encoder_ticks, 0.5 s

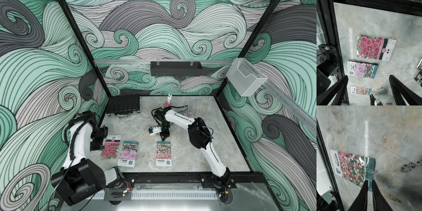R joints 43 139 116 -82 -22 -50, 254 22 33, -42 10 -90, 91 4 -42, 7. L joints 27 76 67 -81 0 -72, 185 397 154, -1 0 -100, 99 14 -1, 87. Camera -55 60 795, 64 0 -77, 0 -100 0
2533,3628,3367,1118,1793,1477,7,2357,2909,2807,1121,2048,1232,87

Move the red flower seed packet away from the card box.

2491,3572,3402,1050,1842,1553,33,2357,2909,2807,1121,2048,1232,87
